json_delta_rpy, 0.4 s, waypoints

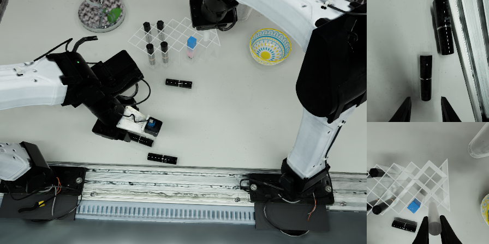R 383 -89 141, 37 6 -93, 17 -98 0, 16. L 118 97 52, -9 -24 -97, -95 31 1, 40. Camera -118 -41 699, 38 1 -92, 4 -100 1

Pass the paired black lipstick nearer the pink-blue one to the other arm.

{"right": {"position": {"x": -2.3, "y": -0.2, "z": -7.6}, "rotation": {"roll": 0.2, "pitch": 0.6, "yaw": 0.0}, "grip": 0.01}, "left": {"position": {"x": 0.1, "y": -1.5, "z": -18.8}, "rotation": {"roll": -0.4, "pitch": -0.6, "yaw": 0.5}, "grip": 0.44}}
